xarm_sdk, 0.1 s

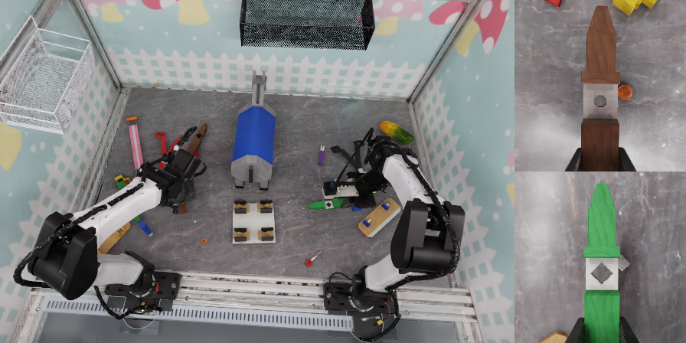R 255 -257 87, -4 35 -94, 99 17 2, 24. L 251 232 75, 35 12 -93, 31 -95 -1, 24. Camera -145 -12 944, 49 2 -87, 6 -100 1
right.set_servo_cartesian([254.6, -257.4, 86.8, 178.9, -20.7, 100.2])
right.set_gripper_position(218)
left.set_servo_cartesian([251.1, 231.5, 74.8, -179.3, -21.5, 17.9])
left.set_gripper_position(216)

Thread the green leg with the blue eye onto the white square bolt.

right.set_servo_cartesian([250.6, -256.4, 87.9, 179.9, -21.2, 99.8])
right.set_gripper_position(1)
left.set_servo_cartesian([250.9, 231.7, 74.5, -179.3, -21.5, 17.9])
left.set_gripper_position(1)
